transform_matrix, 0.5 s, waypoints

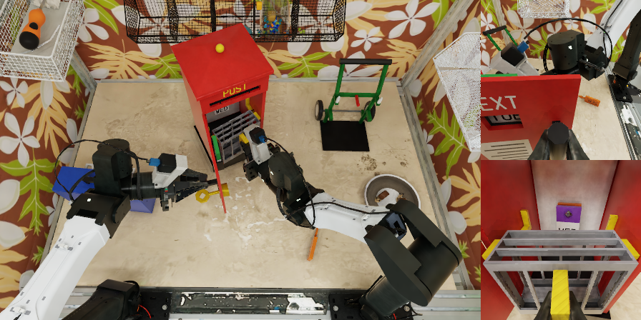R 391 10 165, 82 53 -22, 55 -84 0, 12. L 246 104 256, 17 -96 -21, -99 -17 0, 16. Camera -5 10 855, 45 2 -89, 1 -100 -2
right matrix: 0.182 0.548 0.817 0.391 0.124 -0.837 0.533 0.010 0.975 0.004 -0.220 0.165; gripper: 0.012
left matrix: 0.037 -0.985 0.168 0.246 -0.202 -0.172 -0.964 0.104 0.979 0.002 -0.206 0.256; gripper: 0.016

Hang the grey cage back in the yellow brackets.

right matrix: 0.198 0.482 0.853 0.411 0.114 -0.876 0.469 0.013 0.974 0.004 -0.228 0.167; gripper: 0.000
left matrix: 0.035 -0.986 0.162 0.246 -0.211 -0.165 -0.963 0.104 0.977 -0.001 -0.214 0.256; gripper: 0.001
